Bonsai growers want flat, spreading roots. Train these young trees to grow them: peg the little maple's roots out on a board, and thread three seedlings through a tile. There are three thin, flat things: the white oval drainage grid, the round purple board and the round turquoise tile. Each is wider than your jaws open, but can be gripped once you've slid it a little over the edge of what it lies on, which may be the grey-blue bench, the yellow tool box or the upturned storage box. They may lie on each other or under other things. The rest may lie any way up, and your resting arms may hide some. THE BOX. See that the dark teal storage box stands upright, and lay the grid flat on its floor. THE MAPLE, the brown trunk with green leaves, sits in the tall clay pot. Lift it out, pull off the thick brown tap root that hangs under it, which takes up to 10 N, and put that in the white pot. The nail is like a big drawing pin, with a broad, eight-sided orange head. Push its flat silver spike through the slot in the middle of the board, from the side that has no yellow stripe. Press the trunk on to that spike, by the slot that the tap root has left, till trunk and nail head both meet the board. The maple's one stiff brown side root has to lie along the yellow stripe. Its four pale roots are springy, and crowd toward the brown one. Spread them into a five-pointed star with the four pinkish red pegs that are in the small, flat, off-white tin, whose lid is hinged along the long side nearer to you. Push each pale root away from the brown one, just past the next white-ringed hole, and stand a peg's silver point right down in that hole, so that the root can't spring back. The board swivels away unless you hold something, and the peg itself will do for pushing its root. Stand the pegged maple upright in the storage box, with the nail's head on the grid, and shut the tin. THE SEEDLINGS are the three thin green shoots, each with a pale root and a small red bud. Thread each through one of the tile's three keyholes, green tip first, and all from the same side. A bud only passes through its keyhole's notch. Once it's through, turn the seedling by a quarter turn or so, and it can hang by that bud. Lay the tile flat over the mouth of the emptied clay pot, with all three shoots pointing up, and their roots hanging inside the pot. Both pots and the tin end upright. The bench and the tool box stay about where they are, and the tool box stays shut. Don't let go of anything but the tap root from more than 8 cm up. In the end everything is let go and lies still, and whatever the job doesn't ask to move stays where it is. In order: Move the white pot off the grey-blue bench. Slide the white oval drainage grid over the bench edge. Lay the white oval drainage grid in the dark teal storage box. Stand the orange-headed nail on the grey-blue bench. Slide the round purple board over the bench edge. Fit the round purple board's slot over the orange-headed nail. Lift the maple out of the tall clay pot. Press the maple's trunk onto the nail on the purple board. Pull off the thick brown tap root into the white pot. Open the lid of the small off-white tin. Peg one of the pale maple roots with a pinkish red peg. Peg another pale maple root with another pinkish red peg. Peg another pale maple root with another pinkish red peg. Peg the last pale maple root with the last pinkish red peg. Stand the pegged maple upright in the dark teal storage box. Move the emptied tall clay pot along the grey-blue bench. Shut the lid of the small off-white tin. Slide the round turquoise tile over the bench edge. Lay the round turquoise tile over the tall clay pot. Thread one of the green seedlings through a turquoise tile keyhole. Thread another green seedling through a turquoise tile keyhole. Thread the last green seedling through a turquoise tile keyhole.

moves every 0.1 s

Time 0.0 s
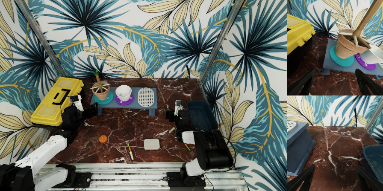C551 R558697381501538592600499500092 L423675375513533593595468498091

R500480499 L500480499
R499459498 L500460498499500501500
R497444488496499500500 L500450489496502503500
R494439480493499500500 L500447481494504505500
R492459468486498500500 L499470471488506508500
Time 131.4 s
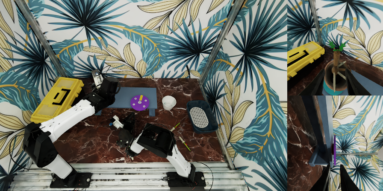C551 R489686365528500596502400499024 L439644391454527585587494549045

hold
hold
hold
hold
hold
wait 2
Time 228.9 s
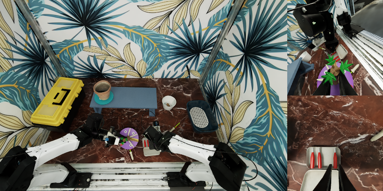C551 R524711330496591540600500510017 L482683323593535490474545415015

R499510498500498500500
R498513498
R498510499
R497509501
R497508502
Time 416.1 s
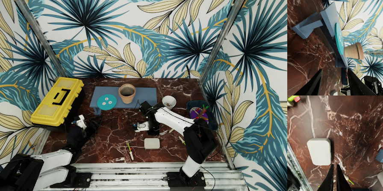C551 R518705342500600500500500600008 L440691359540520589529405508054

L493472523510478478500
L491470520512483483500
L492466521513485484500
L495464521514488485500
L499467521512490486500
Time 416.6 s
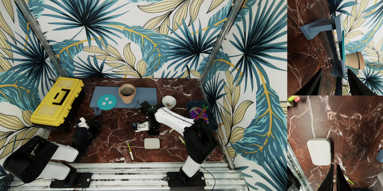C551 R518705342500600500500500600008 L439694362527519595516402515054

L500470520512491487500
L500470519512492488500
L500473518511493489500
L500473517510493489500
L500472516511494490500
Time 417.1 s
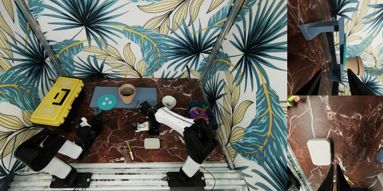C551 R518705342500600500500500600008 L440694366521517596509402515054

L500473513510495491500
L499474511510496493500
L499473510510497494500
L500473510510498494500
L500474510510498495500
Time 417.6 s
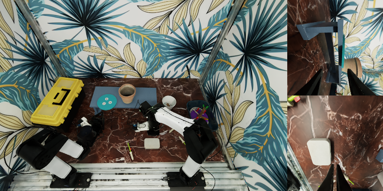C551 R518705342500600500500500600008 L440693367519514597505401513054

L500476509509498495500
L499483506507499497500
L498491503504499498500
L499496501
hold
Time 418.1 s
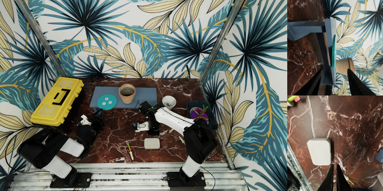C551 R518705342500600500500500600008 L441688369519506598501400506054

hold
hold
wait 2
L501501506
L503500512
L503500512
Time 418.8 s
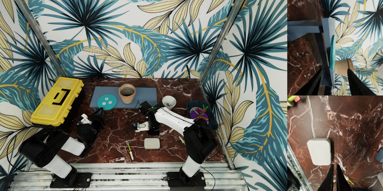C551 R518705342500600500500500600008 L441687371518505598501400505054

L502502511
L502505509
L502507510
L503507510
L503508508498501502500
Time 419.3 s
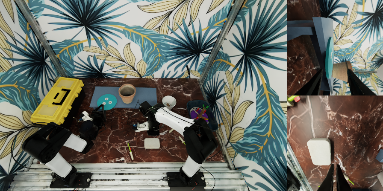C551 R518705342500600500500500600008 L441686375517503599500400504054

L503508507497502502500
L503507507497502502500
L503504508
L503505506498502501500
L503509503497502502500
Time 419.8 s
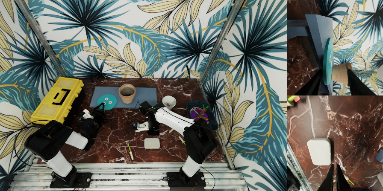C551 R518705342500600500500500600008 L442685378517503598500400503054

L502509500497502502500
L502507500497501502500
L502506500498501502500
L501506500498501502500
L501506500
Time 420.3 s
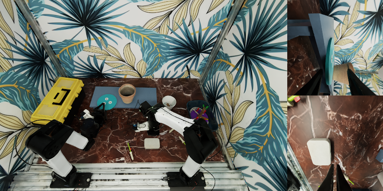C551 R518705342500600500500500600008 L442686378517504598500400504054

L501505500
L501504500
hold
hold
hold
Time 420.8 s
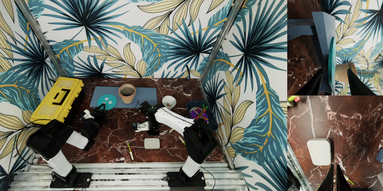C551 R518705342500600500500500600008 L443688378518506598502400506054

hold
hold
R513501499499508498522 L500499500500500499460
R525502498498515496522 L500499500500500499460
R535503497497522494513 L500493500500500500464
R538500496497525493500 L500486500500500500484
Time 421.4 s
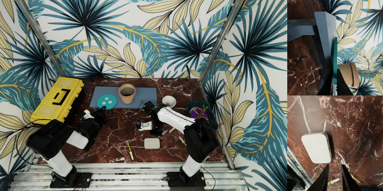C551 R525707341503600496514504599030 L443688378518507598502400507006

R539498495497525493500 L500478500501500499495
R539496494498526492500 L500475499501500499495
R540495493498526492500 L499477493502502498495
R540495493498526492500 L499481488502504498495
R540495493497525492500 L498486483501506498495
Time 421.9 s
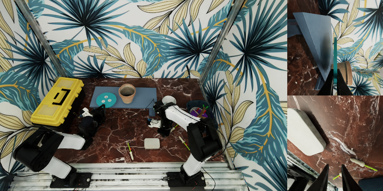C551 R540709340508599488547507588030 L442682377520507598502400507006

R540496492497525491500 L497491479500507498495
R540496492497525491500 L498493478500507498495
R540497491497525491500 L499492479500508498495
R540497491496525490500 L501491477500509497495
R540498491496525490500 L501490475501510497495
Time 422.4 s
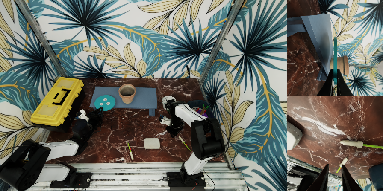C551 R555709339511598481574504567030 L441679370528508596503400508006

R539498490495524490500 L503490471500513497495
R540500490494525490500 L505492469499515497495
R527499491495517492500 L508492464498518497495
R515498493496509494500 L513494461498522497495
R505495496498503496500 L517497458496525497495
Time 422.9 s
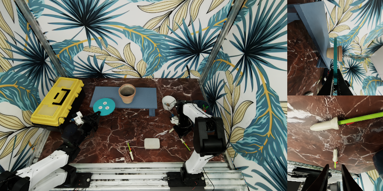C551 R566710337513596474588501547030 L442673358545505589501400505006

R503495496498501497500 L521500458495527498495
R503495497 L525502459494529498495
R502495497 L528503460493530498495
R502496498 L530503463493530498495
R501497500 L532498465495530497495
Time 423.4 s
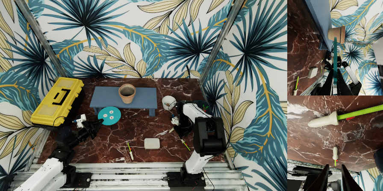C551 R567709336514595472589500546030 L450674345572510569502401512006

R500498501 L534490470497530496495
R500499501 L535484474500529495495
R500499501 L537479478502529494495
L540478479503529493495
L542476483505529492495
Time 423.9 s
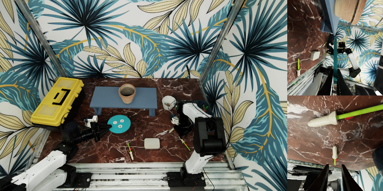C551 R567709337515595472589499546030 L462677338590514540505403523006

L543471486507529491495
L545470491508528491495
L546471494509528490495
L546474497509526491495
L542477498508523491495
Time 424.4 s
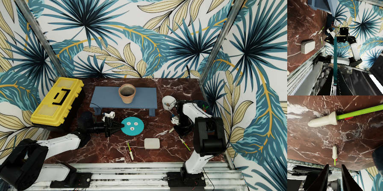C551 R567709337515595472589499546030 L480675338599509508507403524006

L531477497508518492495
L525479498507515493495
L521482498506512494495
L520486499504511495495
L517489498503509495495
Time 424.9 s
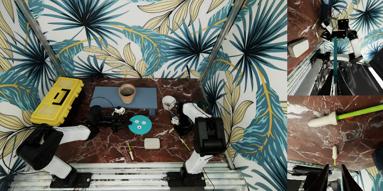C551 R567709337515595472589499546030 L489673341600504494506402521006

L514489498503508496495
L513489497504507496495
L512488497504507496495
L512489497503506496495
L511490498503506497495
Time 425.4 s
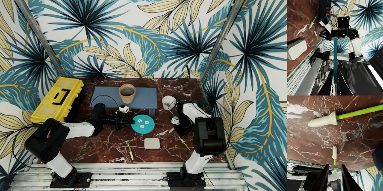C551 R567709337515595472589499546030 L493673342599503488505402520006

L510490497503505497495
L508490496503504497495
L506491495502503497495
L504492494502503497495
L504491495503503497495
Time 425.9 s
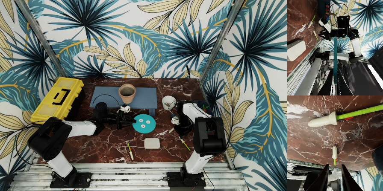C551 R567709337515595472589499546030 L494673342599502486505402520006

L504491495503503497495
L504492495503503498495
L503492496502502498495
L502494497
L501496499
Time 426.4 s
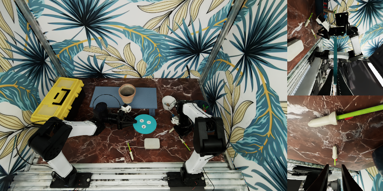C551 R567709337515595472589499546030 L495671341599501484504402518006

L500498500
hold
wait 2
R499508501
R498515502
R498516502
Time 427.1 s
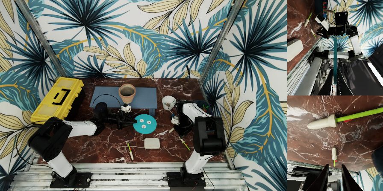C551 R567710337515595473589499546030 L495671341599501484504402518006

R498518500
R499517498
R499517497
R499516497
R499514497
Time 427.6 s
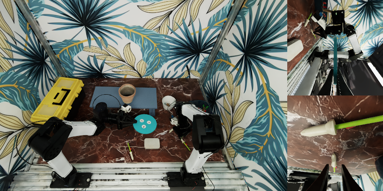C551 R567714338515595473589499546030 L495671341599501484504402518006

R499514497
R499515497
R499514496
R499511496
R499508496
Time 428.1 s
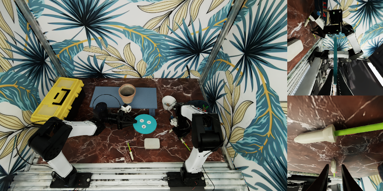C551 R567717338515595473589499546030 L495671341599501484504402518006

R499506496
R499506495
R499505495
R499503497
hold
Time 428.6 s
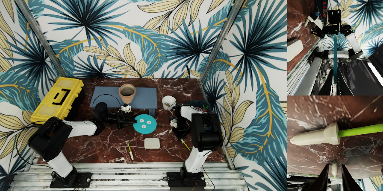C551 R567719337515595472588500547030 L495671341599501484504402518006

hold
hold
hold
R500500500500499500470
R500500500500499500470
R500500500500499500488
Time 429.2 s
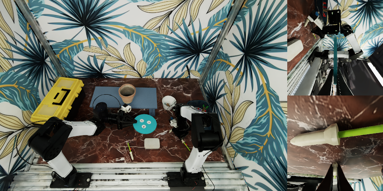C551 R567719337515595472589499546010 L495671341599501484504402518006

R500500500500500500491
R500500500500500500491
R500500500500500500491
R500491500
R500482500
R500474499
R500466501
R492455507505499504491
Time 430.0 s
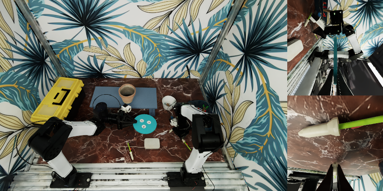C551 R566714337515595472588500547010 L495671341599501484504402518006

R484447511507498507491
R478442513508497510491
R474441512508496513491
R470438509508495516491
R466435507509494518491
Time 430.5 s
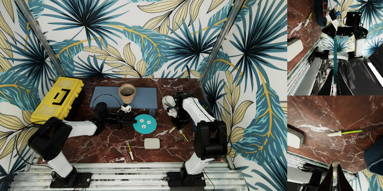C551 R558695345504599484586505550010 L495671341599501484504402518006

R463432507511493520491
R461432506513493522491
R461436503513493523491
R461439502514493523491
R461442501514492523491
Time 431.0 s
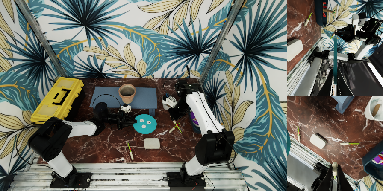C551 R545673350480598500580516558010 L495671341599501484504402518006

R461443502515492524491
R461445502516492524491
R462446501517492525491
R462448500518492525491
R463449500520492525491
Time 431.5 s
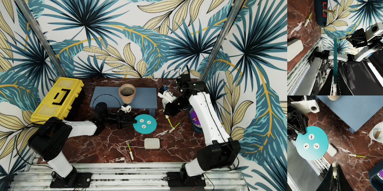C551 R532659350456589510569527567010 L495671341599501484504402518006

R463451501521492525491
R463453501522492526491
R464459500521493526491
R465462499520493526491
R466463499521493526491
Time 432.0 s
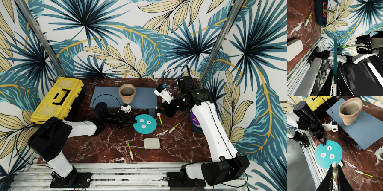C551 R520649348433571521556530577010 L495671341599501484504402518006

R467463498522493527491
R469465497522493526491
R472466496522493525491
R476468497522494523491
R479471496521495521491
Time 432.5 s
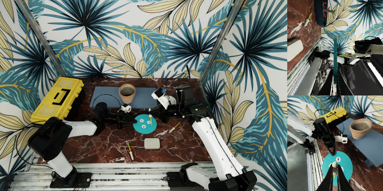C551 R511647344417549525544530585010 L495671341599501484504402518006

R483474495519495518491
R485475495518496517491
R488477495517496515491
R490479495515497513491
R493478497514497511491
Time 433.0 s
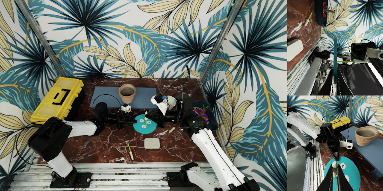C551 R506648341410535527537527589010 L495671341599501484504402518006

R495480498512498509491
R496483499511498507491
R497486498510499506491
R497489497509499505491
R498490497508499504491
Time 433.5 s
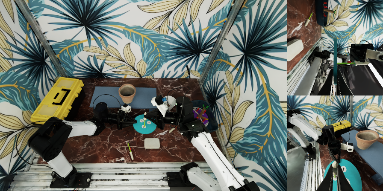C551 R505648340409530528535524591010 L495671341599501484504402519006

R499489498506499503491
R499489499505499503491
R499489499505499503491
R499489499505499503491
R500489499505499503491
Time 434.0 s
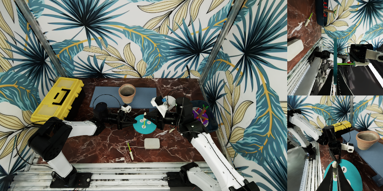C551 R505649340408529527535524591010 L495671341599501484504402519006

R500489499505500503491
R500489499505500502491
R500491500504500502491
R500495501
R500498501
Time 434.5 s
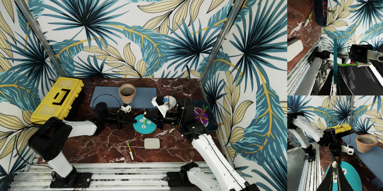C551 R505646340407525528534520592010 L495671341599501484504402518006

hold
hold
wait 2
R500501500500498500491
R500502499500497500491
R500503499500495500491
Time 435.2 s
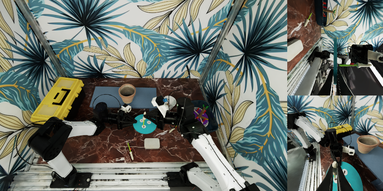C551 R504646339407525526531521593010 L495671341599501484504402518006

R501503499501494499491
R501503500501494499491
R501502499501494499491
R501499498501495500491
R501497499501497500491
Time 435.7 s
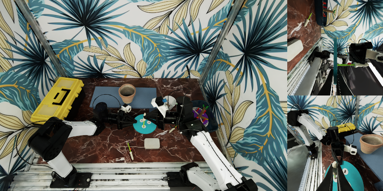C551 R504648339405525520526521594010 L495671341599501484504402518006

R501496500
R501496500
R501496501
R501497501
hold
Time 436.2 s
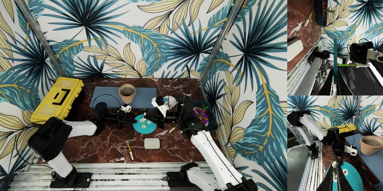C551 R504647339405524519524520595010 L495671341599501484504402518006

hold
hold
hold
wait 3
R501500502501501500491
hold
